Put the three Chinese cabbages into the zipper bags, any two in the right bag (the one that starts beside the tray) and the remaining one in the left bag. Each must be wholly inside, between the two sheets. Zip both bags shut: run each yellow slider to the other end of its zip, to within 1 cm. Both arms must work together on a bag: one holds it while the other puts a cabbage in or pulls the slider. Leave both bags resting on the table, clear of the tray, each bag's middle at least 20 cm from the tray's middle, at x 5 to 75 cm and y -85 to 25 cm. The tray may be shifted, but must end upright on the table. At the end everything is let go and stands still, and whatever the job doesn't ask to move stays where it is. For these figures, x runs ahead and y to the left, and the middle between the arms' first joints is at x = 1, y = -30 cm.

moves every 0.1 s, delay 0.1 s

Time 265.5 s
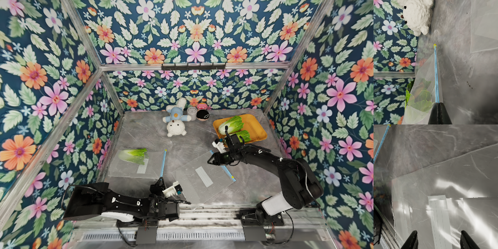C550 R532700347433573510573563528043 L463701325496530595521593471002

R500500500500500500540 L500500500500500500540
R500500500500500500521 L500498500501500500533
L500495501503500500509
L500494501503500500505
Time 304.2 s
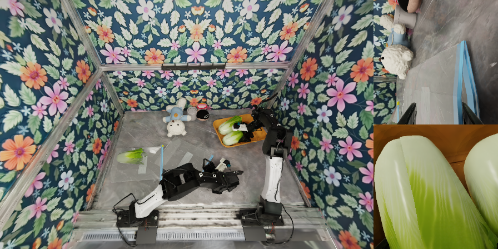C550 R582709398444583500496497600083 L527710353474537590540588476048

hold
R500499499499500500495 L500501501500500499495
R500500499499500500495 L500502501500500500495
R500499500499500500490 L499504501500500500490
R500499500500500500490 L499505500500501500490
R500499501500500500490 L499504500500501500490
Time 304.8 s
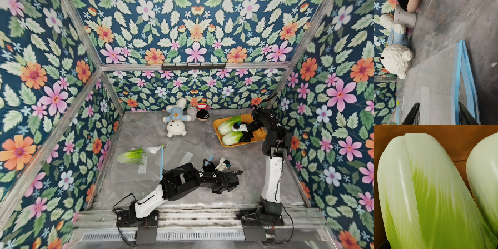C550 R582709398444583499496499600074 L527710353474537590541588476036

R500499501501500500490 L498504500499501500490
R500499501501500500490 L497503499499501501490
R500499501501500500490 L497503499499500502490
R499482498506501501495 L498492497497501498490
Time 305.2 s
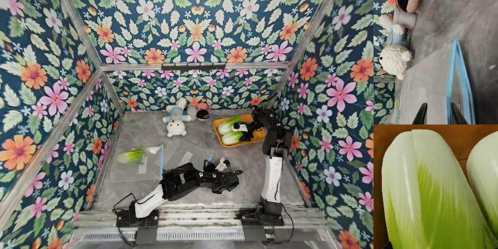C550 R582709398444583499496499600070 L527711353475536590542588476022

R498466495511501502495 L499482495495501494490
R498450491515502502495 L501472494494501490491
R497436494520502503505 L504462493492501486493
R497431493522503504500 L505457491492501483495
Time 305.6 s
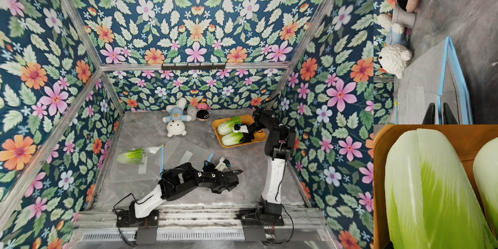C550 R581703393444583503497495600069 L527706353477540589545585473007

R497436490521504505500 L505460490490501482495
R500454479512507504500 L505465488489501482500
R502468472504509504500 L505470488489502482500
R502478468499510503500 L506471488489502481500
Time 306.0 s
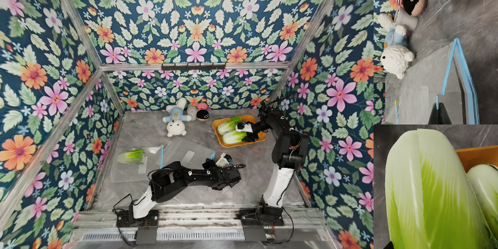C550 R581691384443581512502486599069 L528696351483549586556576468001

R501482465497510503500 L507471488489502481500
R501483463497511503500 L506471487489501481505
R502483460496511503500 L506472487489501481500
R502484473499509502500 L506477490491501484500
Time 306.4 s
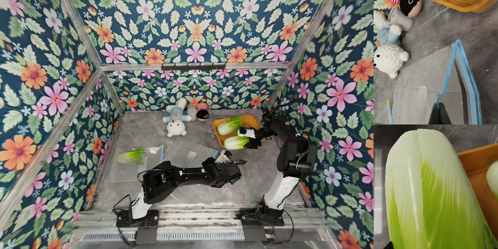C550 R581690371443581510511496599069 L529690348491557582566565462001

R501486472498509502500 L506481493494501487500
R499488468496509502500 L506486495496501491500
R499490459494511502500 L505488496497501493500
R497489457493512502500 L505488496497501493500
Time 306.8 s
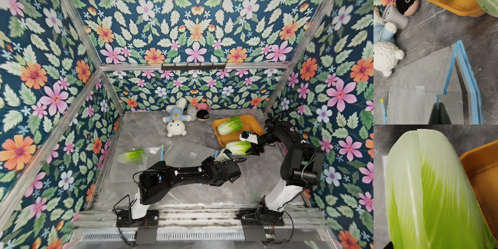C550 R581689360442581508520505598069 L529688347494560580569560460001

R495490456492512502500 L505487496498501493500
R494491458492512502500 L504488497498501493500
R492493458490512502500 L503489498499501495500
R489495457489513502500 L503494499
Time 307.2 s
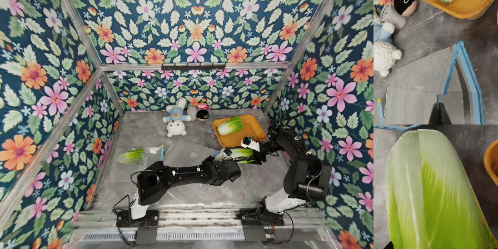C550 R578688346441581505530516594069 L530685346498562578572556458001

R489495459490512501500 L502499500
R486496458489513501500 L501503500
R485496460489513501500 L500503500
R484498462489512501500 L500503501
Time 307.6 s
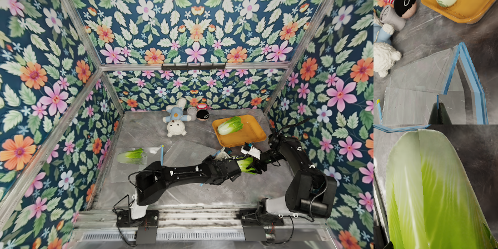C550 R575688333441581502541528586069 L530684346499562578572555458001

R487498474492508501500 L500502500
R489498479494508501500 L500503500
R491499482495507501500 L500502500
R490498481496506501500 L500502500
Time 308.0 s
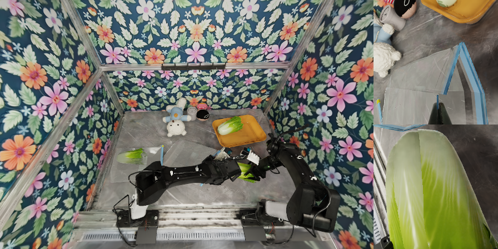C550 R572688325441581498548537579069 L530684346499562578572555458001

R491497483497505502500 L500502500
R492498486498504502500 L500502500
R493498488499504502500 L500502500
R492498489499503502500 L499502500
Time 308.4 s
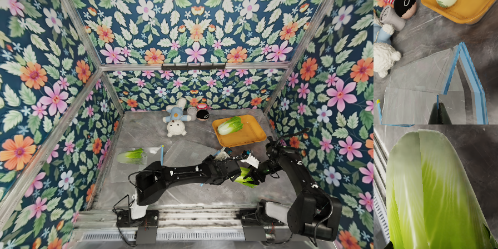C550 R570688321441580497552541575069 L530684346499562578572554458001

R492497490500503502500 L499502500
R492497490500503502500 L499502500
R493497492500503502500 L499502500
R494497495501502502500 L499502500
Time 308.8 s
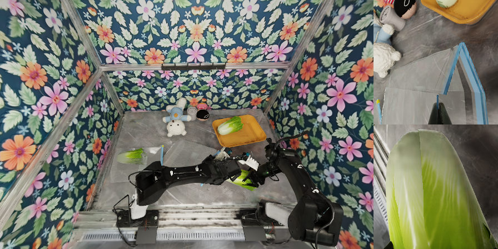C550 R569688318441581496554543572069 L530684346499562578573554458001

R495497497502501503500 L499502500
R496498498503500503500 L499502500
R496497499503500503500 L499502500
R496497499504500503500 L499502500
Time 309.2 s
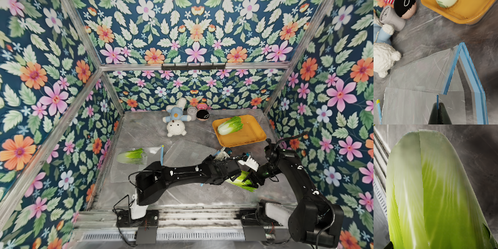C550 R568688317441580495555544571069 L530684346499562578573554458001

R497497500504500502500 L499502500
R498498501503500501500 L499502500
R499499502
hold
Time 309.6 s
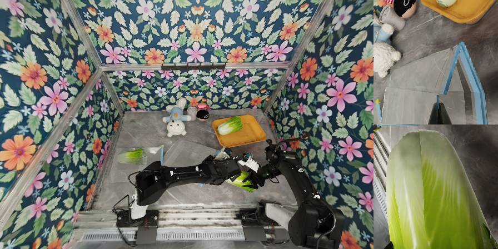C550 R568687317439579498554544572069 L530685346499562578572555458001

hold
hold
hold
R496497507497501501500 L500501500498500496500
R491494512493504502500 L501501500496500492500
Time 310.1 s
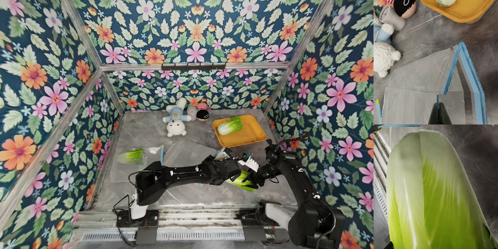C550 R567687317439579498554544572069 L530685346499562578572555458001

R487490517490506503500 L501500500494500489500
R486486522490508503500 L503495500492500485500
R484488520487509504500 L504489499493500483500
R481493516483509505500 L505485498493500481500
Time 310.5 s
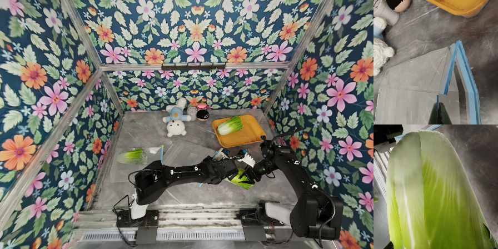C550 R563685321436577491555553564069 L529689347501567574575549455001

R480497513480509505500 L506485497493500481500
R479498512479509506500 L507486497493500482500
R480497514484507500500 L507487497494500484500
R481497514489505495500 L507487497495500485500
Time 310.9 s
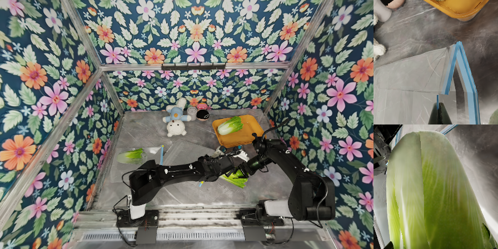C550 R556686324433571477556568546069 L529688346509571570580537453001

R482497515494504490500 L506487497495500487500
R484499515495504488500 L506487498496499487500
R485507516497504489500 L506486498496499488500
R484513518501503493500 L508487496496500488500
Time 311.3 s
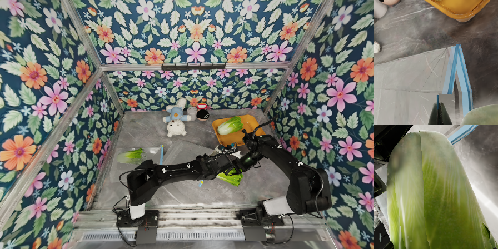C550 R551686325438574473562566542069 L528688347511572569582533453001

R484517519504502496500 L509486495497501488500
R483519521506502497500 L508486496497501487500
R482521520506502500500 L508486496497501487500
R483520518505502501500 L508485497497500488500
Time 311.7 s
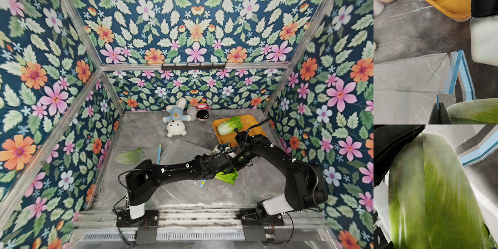C550 R545691329440576475563564543069 L529689346514573567583528452001

R485518517505502502500 L508484497498500489500
R489512514504502501500 L507484498498500490500
R489510512503501502500 L507483498499500490500
R490509510503501502500 L506483498499500490500
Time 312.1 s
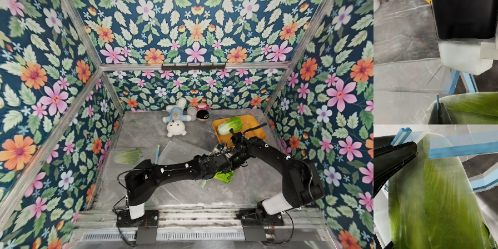C550 R542694331438576478563564545069 L530689346516574566584525451001

R491510508 L505484499499500492500
R492511508 L503490500499500494500
R493511508502501500500 L502496501500499497500
R493511508
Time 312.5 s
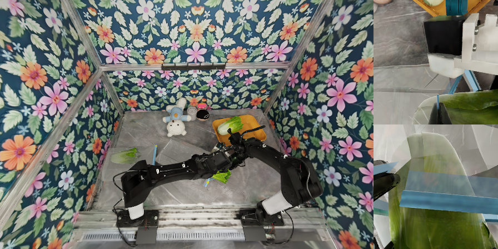C550 R539696333437574478561565545069 L531685346521573565585519451001

R494509507 L500500500500500499500
R496507506
R498506505
R499505504
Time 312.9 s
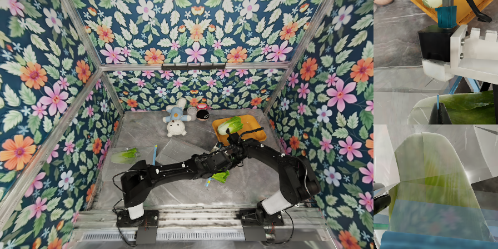C550 R538697334436574479561565546068 L531685346522573565586517452001

R500505503 L498501500
R500505503 L498501500
R500505502
R500503502
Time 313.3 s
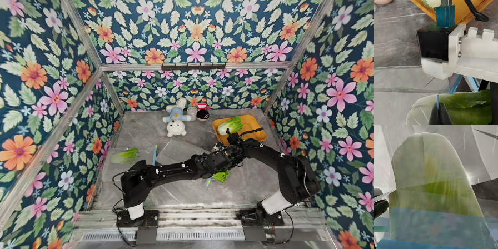C550 R538698334436574479561565545068 L531685346522573565586517451001

R501502501
R501501501
hold
hold
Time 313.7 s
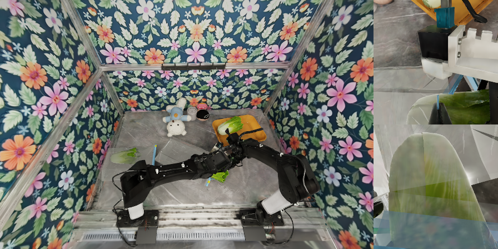C550 R537698334436574480561565545068 L531685346522573565586517452001

hold
hold
hold
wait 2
R501501500500500500517 L500501500500500501490
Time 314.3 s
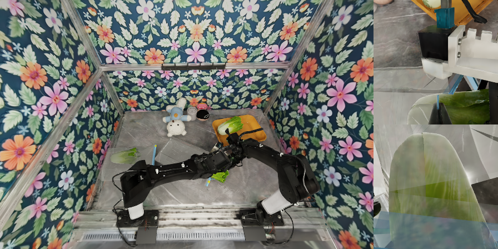C550 R538699334437575480562564545068 L531685346522573565586517452001

R501500500500500500517
R501500500500500500510
hold
hold
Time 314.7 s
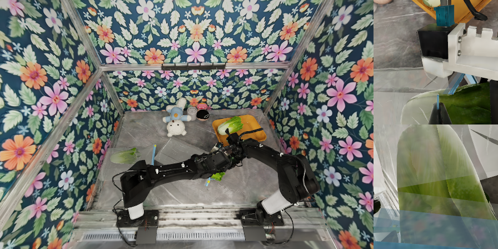C550 R538699334437575480562564545084 L531685346522573565585518451001

hold
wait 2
R510492498
R519484496
R527476495
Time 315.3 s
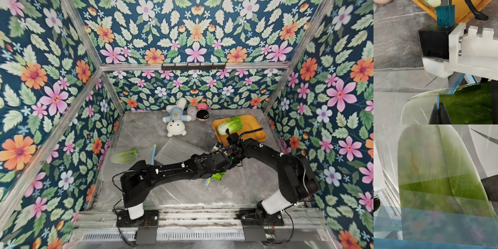C550 R540699334437575479562564545084 L531685346522573565585518451001

R530468495
R528466499504497502500 L498488499505495497500
R527469501504496501500 L496476497510490494500
R527475511510491500500 L493466495515486491500
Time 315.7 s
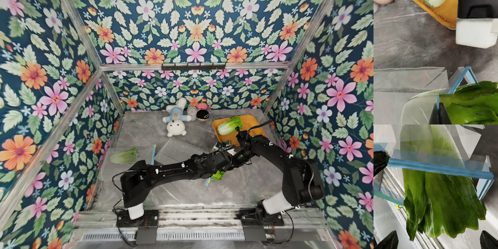C550 R549691335436575481562564545084 L530684346520571568587519455001

R527479520516487499500 L491458494518484489500
R526484529520485498500 L489454495519483487500
R525489533520484497500 L485456498519482488500
R518493522515487497500 L486467500515485491500
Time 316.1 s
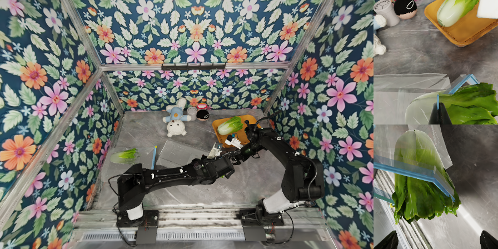C550 R557686344439578489557554562084 L529673344517557580594516469001

R518493524515487497500 L484469500514487493500
R519493527517487497500 L483468499514487493500
R516493525514490498500 L485471499511490494500
R517495528516489498500 L483469497511491494500
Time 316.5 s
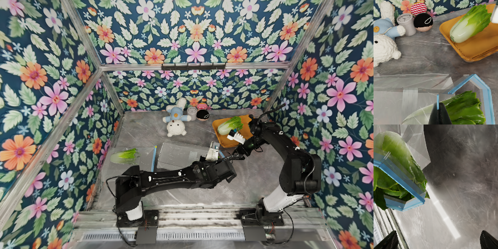C550 R562684353442581495551542576084 L526667343510548587597513481001

R517495532518487498500 L481468497511490494500
R514495528515490498500 L484473497510492495500
R515497532518489498500 L483472496510492495500
R515498535520488497500 L481470496511491495500
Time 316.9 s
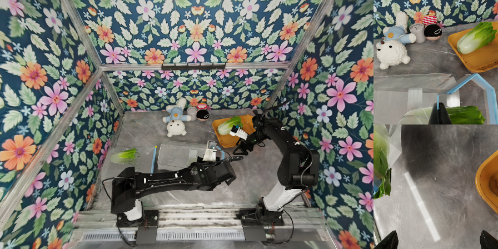C550 R566684360443582500543530585084 L523661343506541591599509489001

R516499545523486497500 L478467495512490495500
R517501550525485497500 L476465495513489494500
R515503550526485497500 L481471496510492495500
R515504550526485497500 L486479498507494497500
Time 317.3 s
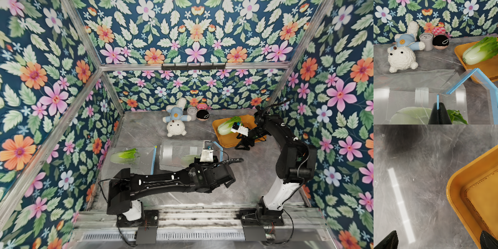C550 R571686373444582510531510595084 L518655342501532595600505498001

R510501537520489498500 L491486499505496499500
R510500539521489498500 L494490499504498500500
R510500542522488498500 L496492498503499500500
R508499535518491499500 L496492498503499500500
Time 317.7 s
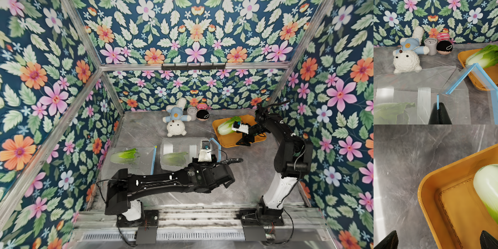C550 R574688383445582518519492598084 L516653342498530595600504500001

R508500538519490500500 L497493498
R508500541521488500500 L497495499
R506497535518490501500 L498497500
R506498535518490501500
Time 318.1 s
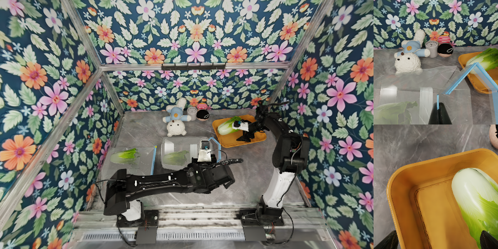C550 R577691394445579526509475596084 L516651341498528596600503501001

R505497532517491501500
R505496534518491501500
R504496526514493501500
R504495522512494502500
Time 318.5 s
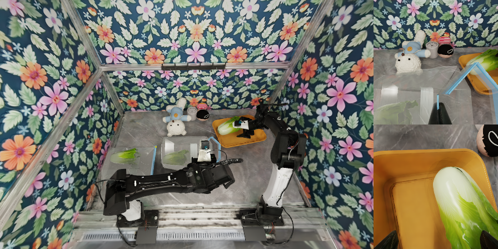C550 R579693401443576531501463593084 L516651341498528596600503501001

R503494521511494502500
R503494521511495502500
R503495519509496502500
R502496516508496502500
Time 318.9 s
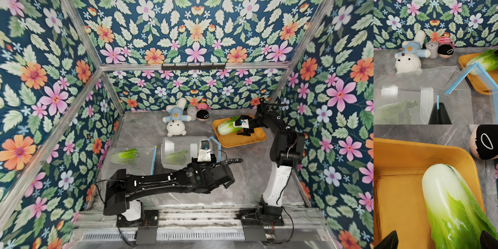C550 R580693406442574534496455589084 L516651341498528596600503501001

R502495516508496502500
R502495515508496502500
R502496515508497502500
R502495513506498503500
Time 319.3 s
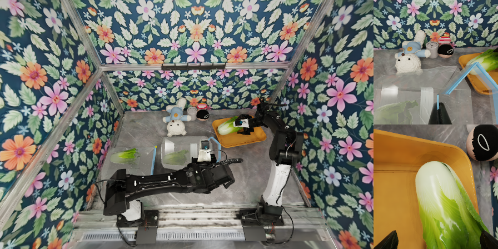C550 R580693408441573536493451587084 L516651341498528596600503501001

R501495510505499503500
R501494508504499503500
R501494507503499503500
R501495506502500503500
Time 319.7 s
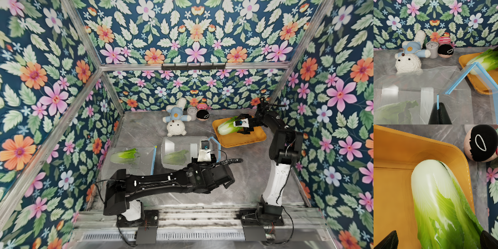C550 R580693410441571537492449586084 L516651341498528596600503501001

R501495506502500503500
R500496504
R500497503
R499498502
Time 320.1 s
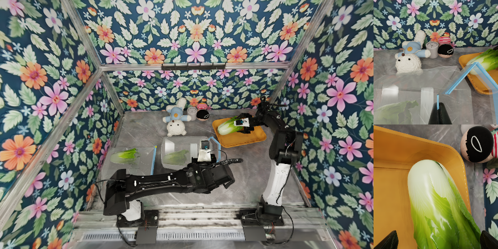C550 R581692411439570538493448585084 L516651341498528596600503501001

hold
hold
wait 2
R498507505500498500510
R496514509501496500510
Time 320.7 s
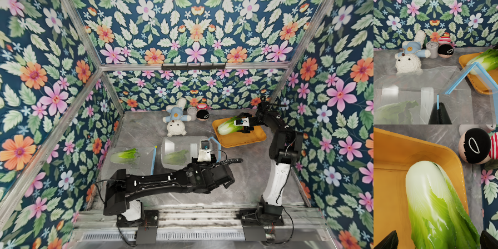C550 R580692411439569538493447584089 L516651341498528596600503501001

R494521513502494501506
R492523512502493501500
R491520512503493501500
R491515511504493500500
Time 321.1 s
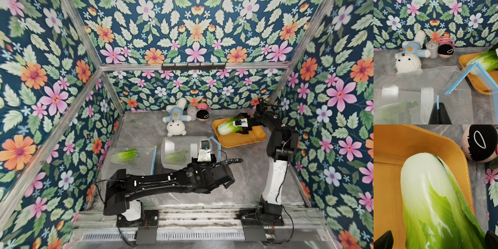C550 R580701416436568536490447584094 L516651341498528596600503501001

R491511510503494500500
R490510509503496500500
R490507505502497500500
R489507502501497500500
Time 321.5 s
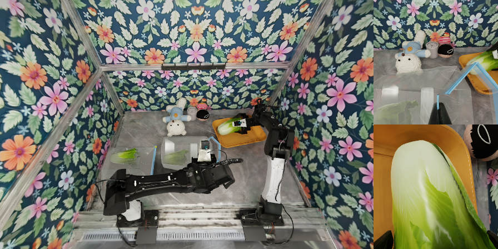C550 R580704419435567536489445583094 L516651341498528596600503501001

R489508503
R490510503
R490510504
R490509504
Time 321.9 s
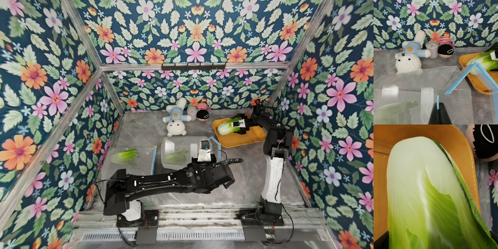C550 R579706420435567536488445583094 L516651341498528596600503501001

R490507504
R491506503
R491504502
R492502501
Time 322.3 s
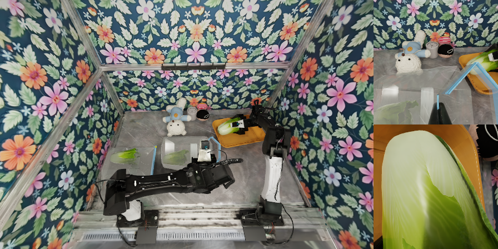C550 R578708422435567536488444582094 L516651341498528596600503501001

R493501500
R493501499
R493501499
R493501499
R494501499
R496501499
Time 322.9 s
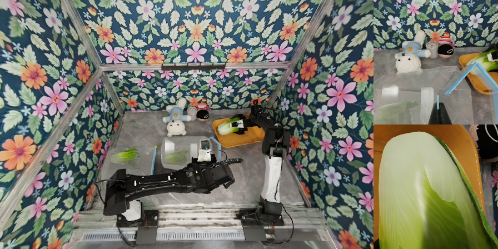C550 R577708422434567535487444582094 L516651341498528596600503501001

hold
hold
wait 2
R501501500500500499495 L500501500500500500505
R501501500500500499495
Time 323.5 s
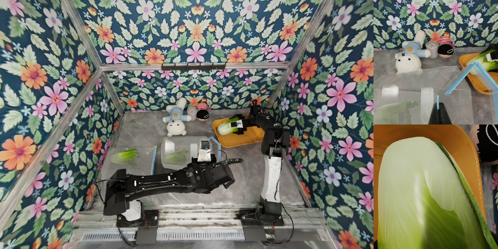C550 R576708422434567535487444582093 L516651341498528596600504501001

R501501500500500499490
R501501500500500499490
R501500500500500499490
R501501500500500499490
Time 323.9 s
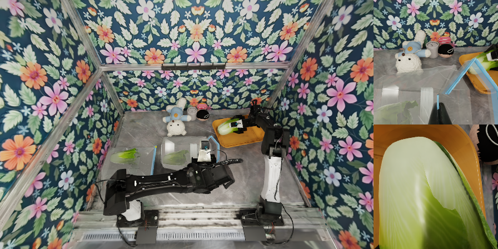C550 R576708422434567535487444582080 L515651341498528596600504501001

R501500500500500499490
R501500500500500500490
R500500500500500500490
R500500500500500500490
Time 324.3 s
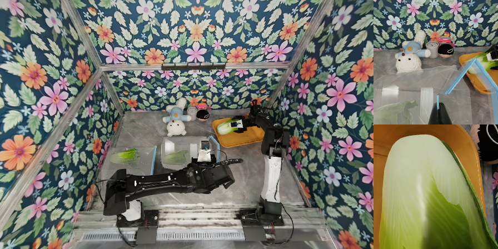C550 R576708422435567535487444582072 L515651341498528596600504501001

R500500500500500500490
R500500500500500500495
R500500500500500500495
R500500500500500500495
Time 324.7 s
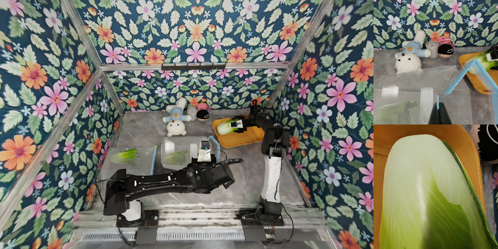C550 R576708422435567535487444582072 L516651341498528596600504501001

R500500500500500500505
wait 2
L504507501497502505500
L508513502495504509500
R499486493500503500500 L511519502493506512500
R498473487500505500500 L514523503492507515500
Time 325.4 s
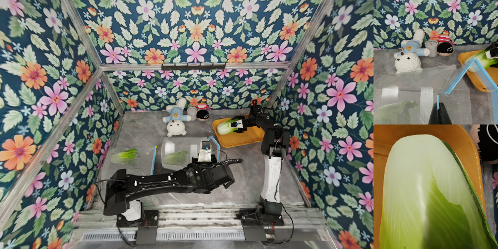C550 R576708422435567535487444582072 L517653341499531595600508498001

R498472486500505500500 L512518503494506512500
R498459485501507500500 L511517504494506512500
R497447486503508500500 L511516505493506512500
R496449488504507500500 L509513506495504510500
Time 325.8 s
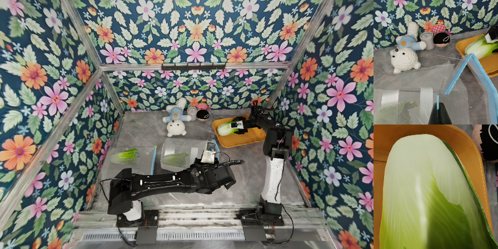C550 R576705416437570535491449586072 L520659341502537593598518491001

R495444489506507500500 L511515506494505512500
R496446485505508501500 L512517505493506513500
R497459486503507501500 L510513504494505510500
R499461480501507502500 L510515504494505511500
